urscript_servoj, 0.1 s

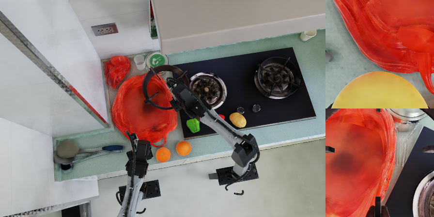R joints 34 106 95 -41 5 5, 416 5 181, 55 27 -79, 46 -89 2, 8. L joints -21 51 32 -47 -12 -28, 202 223 72, 45 6 -89, 17 -99 2, 74. Camera 32 111 1350, 28 -3 -96, -17 -99 -2
servoj([0.5984, 1.8510, 1.6566, -0.7182, 0.0927, 0.0800]) # right
rq_move(233) # right
servoj([-0.3597, 0.8843, 0.5546, -0.8185, -0.2175, -0.4840]) # left
rq_move(52) # left

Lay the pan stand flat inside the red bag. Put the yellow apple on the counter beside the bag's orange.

servoj([0.6934, 1.9844, 1.8580, -0.7694, 0.0020, 0.0013]) # right
rq_move(255) # right
servoj([-0.3783, 0.8314, 0.3688, -0.7182, -0.2397, -0.5076]) # left
rq_move(164) # left
